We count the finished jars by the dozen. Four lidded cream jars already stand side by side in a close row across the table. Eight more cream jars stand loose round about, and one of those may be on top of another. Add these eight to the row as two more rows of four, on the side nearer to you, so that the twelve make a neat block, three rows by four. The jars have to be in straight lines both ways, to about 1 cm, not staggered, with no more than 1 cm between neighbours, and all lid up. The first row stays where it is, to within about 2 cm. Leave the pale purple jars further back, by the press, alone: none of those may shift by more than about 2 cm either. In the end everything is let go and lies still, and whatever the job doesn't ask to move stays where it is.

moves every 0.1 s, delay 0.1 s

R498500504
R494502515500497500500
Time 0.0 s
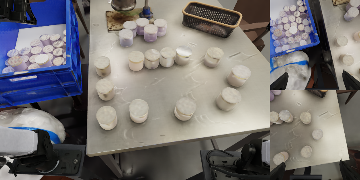C556 R591569339502588548600499498092 L423568346506585552600497494092

R485504531500494500500
R473505550501491500500
R459505564503489500500
R444507573504488500500
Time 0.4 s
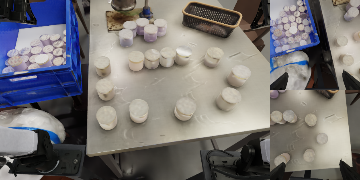C556 R584574350497589545600499508092 L423568346506585552600497494092

R425514575504487500500
R406522573504486501500
R388531564504486501500
R374538552504486501500
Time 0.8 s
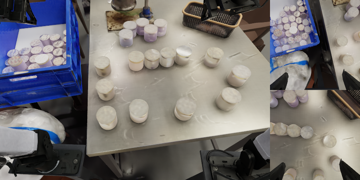C556 R555583374488589544596499529092 L423568346506585552600497494092

R365544535504486502500
R361548517505487502500
R365550499504488503500
R374548485504490503500
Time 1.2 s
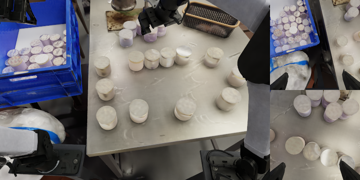C556 R508604382478589541587499550092 L423568346506585552600497494092

R389545476504491504500
R408537474504494504500
R431526477504496503500
R455511488504499504500
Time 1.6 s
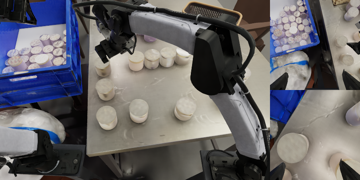C556 R471623371472589537578499563092 L423568346506585552600497494092

R477498500504502504500
R488489507504503504500
R492487509504503504500
R494490509504502503500
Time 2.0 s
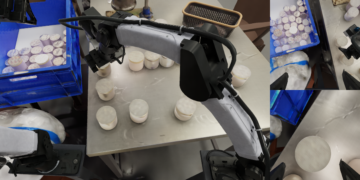C556 R464627367470588537577499564092 L423568346506585552600497494092

R495493508503502502500
R495493508503502502500
R496494506502502502500
R498497503
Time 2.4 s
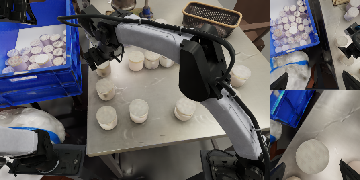C556 R463625368469587539578499563092 L423568346506585552600497494092

R499499502
hold
hold
hold
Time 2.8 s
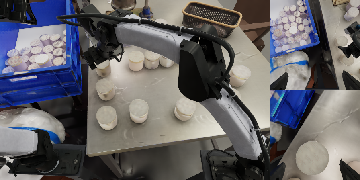C556 R463625369469586540578499562092 L423568346506585552600497494092

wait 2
R501515498499499499500
R503530497498499498500
R507542493496499495500
R509550490495499493500
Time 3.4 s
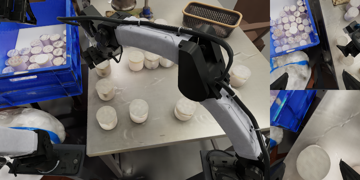C556 R461627370467585542578500562092 L423568346506585552600497494092

R506549493496499495500
R506540494497499496494
R507531494497499496494
R506518494498499497488
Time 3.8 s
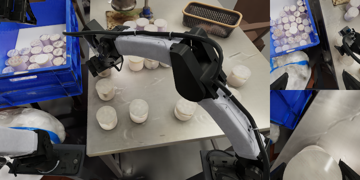C556 R461637370469586541578499562088 L423568346506585552600497494092

R505511495498499498488
R504506496499499498488
R502502498499499499488
R502502498499499499488
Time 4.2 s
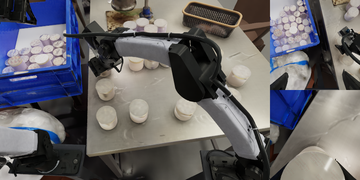C556 R461638370468586541578499562070 L423568346506585552600497494092

R502502498499499499488
R499480498501499501488
R498458500502499502494
R498445501503499503494
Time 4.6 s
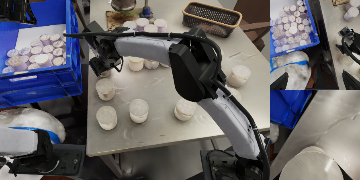C556 R462638369470587540578499562065 L423568346506585552600497494092

R495436504504499505494
R495449504503499503504
R493463505501499502500
R494482504
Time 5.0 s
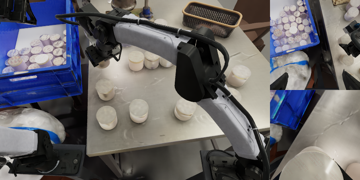C556 R461622370469586540578499562065 L423568346506585552600497494092

R497499502
R499502499
R499496499
R498491499
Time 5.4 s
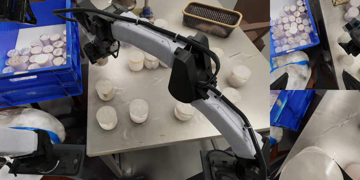C556 R460622371470587540578499562065 L423568346506585552600497494092

R498491499
R498491499
R499492499
R499494499
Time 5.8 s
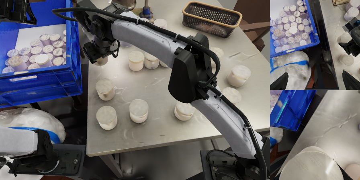C556 R460622371470586540578499562065 L423568346506585552600497494092

R500494500
R499494500
R499494500
R499494500
R500497500
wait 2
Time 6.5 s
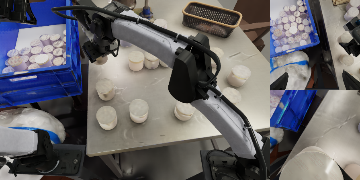C556 R460621371469586540578499562065 L423568346506585552600497494092

R512499495500501499500
R524499491500502499500
R536498485499503498500
R539492486500504499500
R541491489500505500500
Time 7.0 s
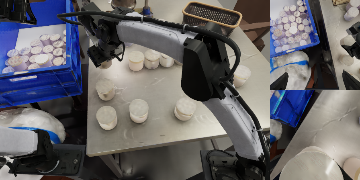C556 R466622367470587539578499562065 L423568346506585552600497494092

R542496489499505500500
R543501488499505499500
R543503487498505499500
R542502487498505499500
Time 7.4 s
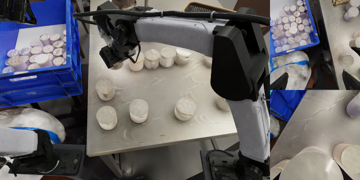C556 R478620363471587541580499559065 L423568346506585552600497494092

R542501487499505499500
R541501487499505499500
R541502486499505499500
R538515487498505498500
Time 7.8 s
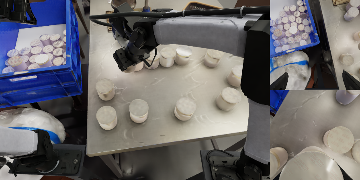C556 R490620359474587541583498556065 L423568346506585552600497494092

R536527487496504497500
R532534487495504496500
R523541491495503496500
R514541496497502498500
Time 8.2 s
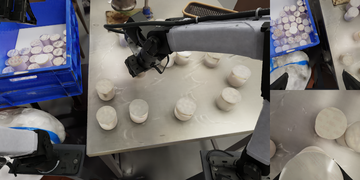C556 R499626356477589540585498553065 L423568346506585552600497494092

R509543499498502498500
R510552498496501496500
R511551495494501495500
R514547493493501494500
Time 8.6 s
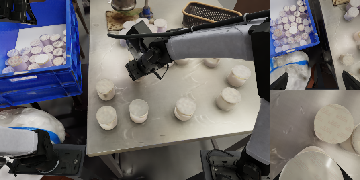C556 R498633358474587543585499553065 L423568346506585552600497494092

R509531498496501496500
R503520505498501498500
R502513506499501499500
R500506508
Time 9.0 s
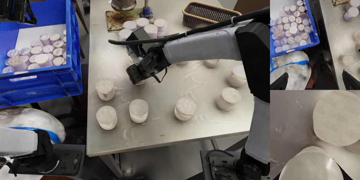C556 R499638358476588541585499553065 L423568346506585552600497494092

R499503508
R500504506
R504511502
R505513501498501498500
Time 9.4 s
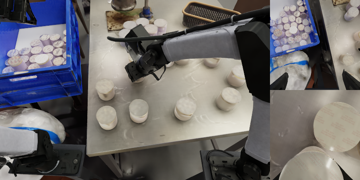C556 R497636360474587543585499553065 L423568346506585552600497494092

R505513501
R505513501
R504512501
R503508500
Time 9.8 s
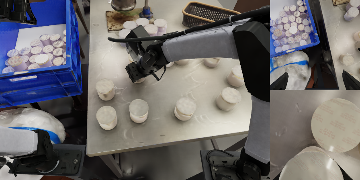C556 R498637360476588542585499552065 L423568346506585552600497494092

R501504500
hold
R501502500500500500528
R501502499500500500528
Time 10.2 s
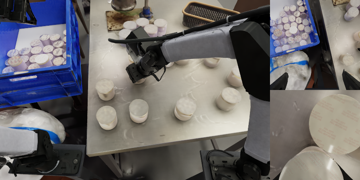C556 R498638361476588542585499552071 L423568346506585552600497494092

R502502498499500499515
R502503497
R502503498
R502503498
R500485499501500501500
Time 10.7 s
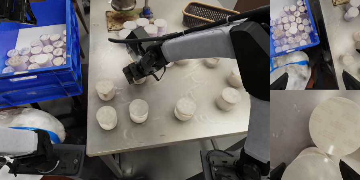C556 R498638361476587542585499552091 L423568346506585552600497494092

R498466500502500502500
R498450500503500503500
R494433504506500506500
R488429501507500506500
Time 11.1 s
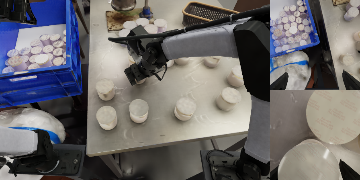C556 R501636358480590538585497552091 L423568346506585552600497494092

R485436496505500504500
R487455496504501503500
R487469498504501504500
R491477500504501504500
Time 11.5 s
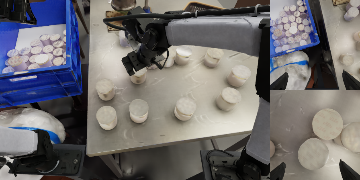C556 R499623358479590538585498553091 L423568346506585552600497494092

R493479501504501504500
R493479501504501504500
R493479501504501504500
R494481500504501503500
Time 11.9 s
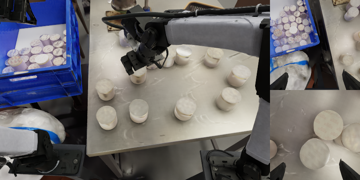C556 R498622358478590538585498552091 L423568346506585552600497494092

R496485500503501502500
R499492500
R500498501
hold
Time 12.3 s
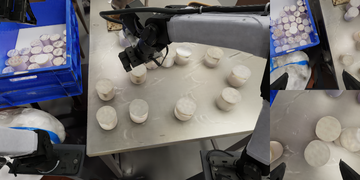C556 R497617358476588541586499552091 L423568346506585552600497494092

hold
hold
R490504487499493499500
R465510454496477496500
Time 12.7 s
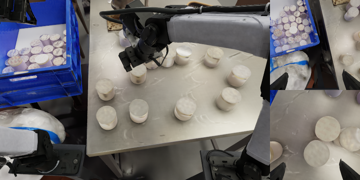C556 R497617358476588541586499552091 L423568346506585552600497494092

R442517412493456492500
R432522379491440490500
R442522374491438490500
R464520403492450493500
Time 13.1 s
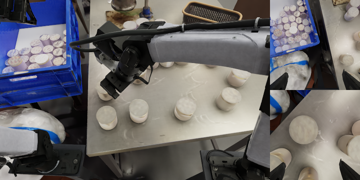C556 R480620329470592525556496583091 L423568346506585552600497494092

R485517449494470495500
R497515482496485497500
R501515496497494497500
R501514498497496498500
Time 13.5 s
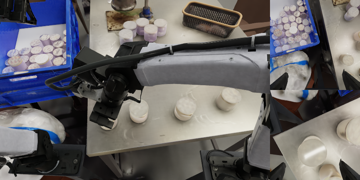C556 R473621310467594512527497596091 L423568346506585552600497494092

R501514498496497498500
R502515498496497498500
R502514499497498497500
R502513500498499497500
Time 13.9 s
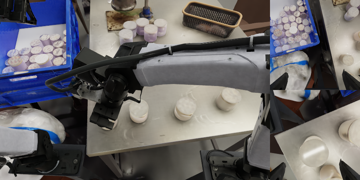C556 R473621309467594510524499597091 L423568346506585552600497494092

R502509501
R502504501
R502502501
R502501500
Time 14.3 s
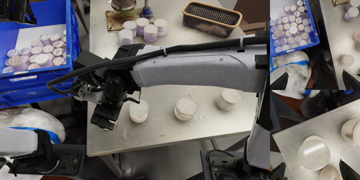C556 R473624309469595508524500597091 L423568346506585552600497494092

hold
R501501500
R501501500
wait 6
R498513501500500501500
R495525503
R497536502
R499541502
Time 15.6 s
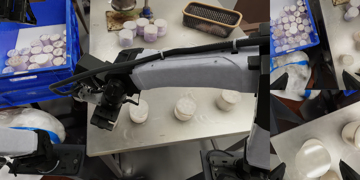C556 R472628310467594509524499597091 L423568346506585552600497494092

R501531500499500499494
R502520499499500499494
R502508499500500500488
R500503500500500500488
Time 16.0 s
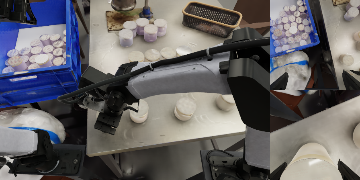C556 R472638310468595508524500597084 L423568346506585552600497494092

R501502499500500500488
R501501499499500500488
R501501499499500500488
R501501499499500500488
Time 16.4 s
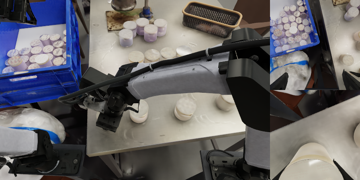C556 R472638310469595508524500597066 L423568346506585552600497494092

R495478502501500503488
R489455504502500506494
R488441505503500506494
R484429507504500510494
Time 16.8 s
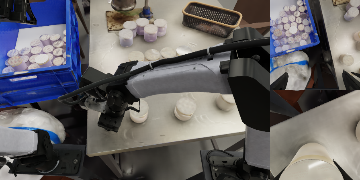C556 R474637309473596506524500597065 L423568346506585552600497494092

R485437507503500509504
R489448504502500505500
R489460504502500506500
R488469505503500507500
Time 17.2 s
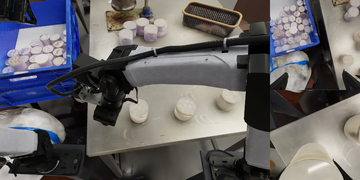C556 R474627310475597506524501597065 L423568346506585552600497494092

R489476504503500507500
R490476504503500507500
R490476504503500507500
R490476504503500507500
R491478503502500506500
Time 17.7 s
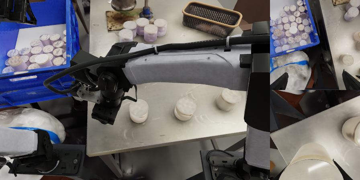C556 R473625310474596506524500597065 L423568346506585552600497494092

R494482502502500505500
R497486501501500503500
R499491500
R499496500
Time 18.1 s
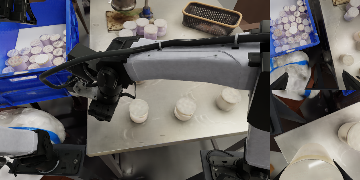C556 R471620311470595508524500597065 L423568346506585552600497494092

hold
hold
hold
hold
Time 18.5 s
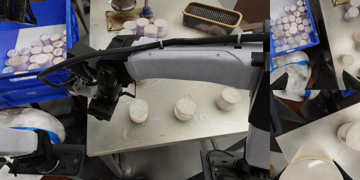C556 R471620311469595508524500597065 L423568346506585552600497494092

R510501509500502500500
R520501518500504500500
R530502526499506499500
R535506526499506498500
R536511523498506496500
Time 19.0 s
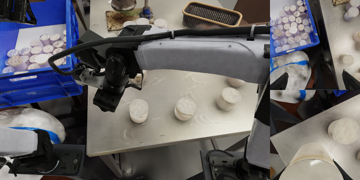C556 R476617318468594510530500595065 L423568346506585552600497494092

R535514521498505496500
R535513521498505496500
R536513521498504496500
R535512521498504497500
